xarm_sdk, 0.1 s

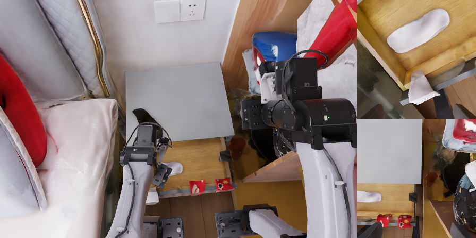R 269 -165 310, 46 1 -89, 1 -100 -1, 74. L 183 143 67, 2 1 -100, -51 -86 -2, 76. Camera 44 54 844, 39 -2 -92, -10 -99 -2
right.set_servo_cartesian([268.8, -164.8, 310.0, -179.7, -27.3, 0.3])
right.set_gripper_position(684)
left.set_servo_cartesian([183.2, 143.3, 67.4, -179.0, -1.0, -30.7])
left.set_gripper_position(705)

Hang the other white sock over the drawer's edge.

right.set_gripper_position(696)
left.set_servo_cartesian([207.1, 121.2, 64.6, -179.8, 0.4, -62.1])
left.set_gripper_position(738)
